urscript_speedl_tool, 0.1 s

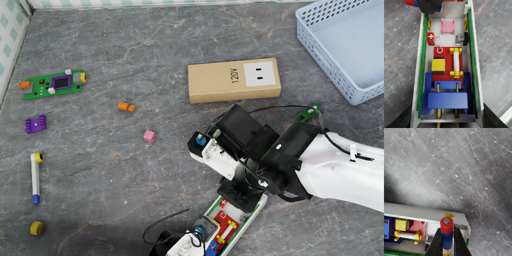R 18 651 223, -30 94 16, 54 3 84, 13. L -51 680 106, 42 76 49, 76 0 -65, 72. Camera 713, -8 88 47, 100 9 0

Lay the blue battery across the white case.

speedl(in_tool([-0.005, -0.004, 0.002, 0.00, 0.00, 0.00]), a=5) # right
rq_move(235) # right
speedl(in_tool([0.000, 0.000, 0.000, 0.00, 0.00, 0.00]), a=5) # left
rq_move(82) # left
